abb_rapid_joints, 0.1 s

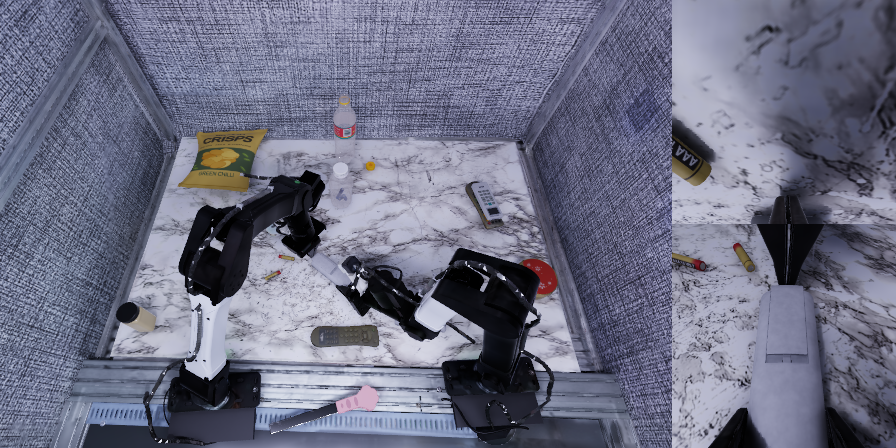R joints 54 108 22 56 6 4, 243 -3 15, 59 63 -50, 73 -68 0, 44. L joints -29 125 92 -59 11 -75, 329 86 20, -15 -14 -98, 72 -69 -1, 0. Camera -100 20 882, 51 0 -86, -5 -100 -3
T_ROB_R: MoveAbsJ [53.7,108.2,21.9,55.6,5.6,4.4], vmax, fine, tool0;
T_ROB_R: g_MoveTo 44.1;
T_ROB_L: MoveAbsJ [-29.0,125.2,91.6,-59.5,10.9,-74.5], vmax, fine, tool0;
T_ROB_L: g_MoveTo 0.0;

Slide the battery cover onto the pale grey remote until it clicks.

T_ROB_R: MoveAbsJ [53.6,107.4,23.4,59.0,5.5,4.4], vmax, fine, tool0;
T_ROB_R: g_MoveTo 19.6;
T_ROB_L: MoveAbsJ [-31.6,124.0,90.4,-61.5,17.7,-75.5], vmax, fine, tool0;
